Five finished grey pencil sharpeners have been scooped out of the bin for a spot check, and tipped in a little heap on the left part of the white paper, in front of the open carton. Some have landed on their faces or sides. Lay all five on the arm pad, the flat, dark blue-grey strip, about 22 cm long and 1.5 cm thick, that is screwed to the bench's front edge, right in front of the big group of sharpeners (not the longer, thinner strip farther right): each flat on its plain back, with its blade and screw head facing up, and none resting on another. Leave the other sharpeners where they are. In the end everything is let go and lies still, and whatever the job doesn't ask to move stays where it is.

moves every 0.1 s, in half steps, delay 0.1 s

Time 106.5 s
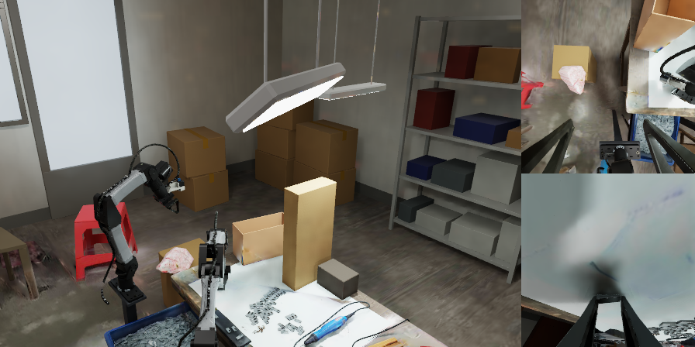C520 R456772613503598478600499510031 L399702672536588530565500424093

R500508504502500502494
R500506504502500500494
R500508504502500500494
R500506504502500500495
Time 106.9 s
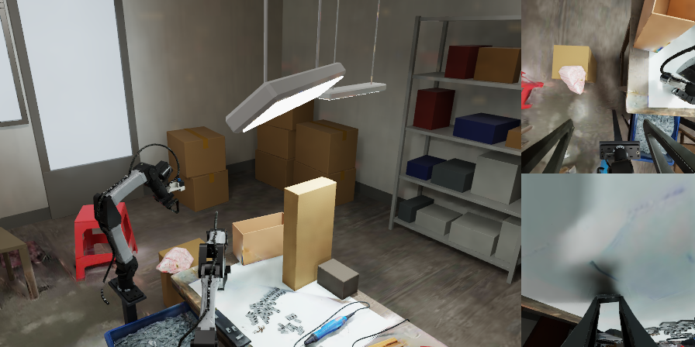C520 R456772613503598478600499510027 L399702672536588530565500424093

R500506504502500500507
R500508504
R500506504
R500506504
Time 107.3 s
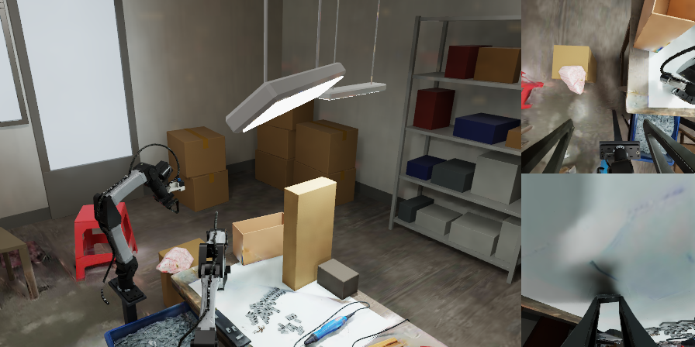C520 R456772613503598478600499510027 L399702672536588530565500424093

R500506504
R500498504
R500488504504500500500
R500468504508500503500
R500448504512500503500
R500434502516500502500
R500422502520502502500
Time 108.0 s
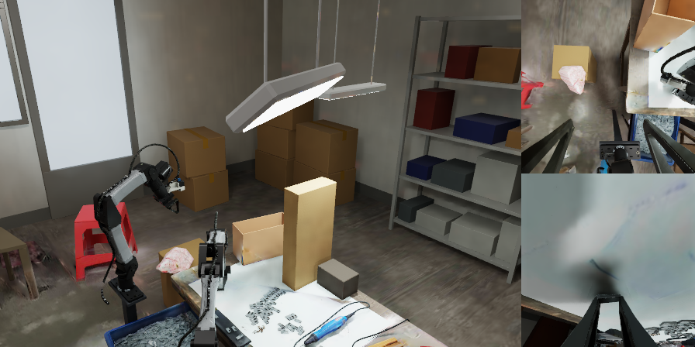C520 R456771612503597478600499510027 L399702672536588530565500424093

R499414506528504503500
R501412508534508504500
R502422504538512502500
R502430504542516503500
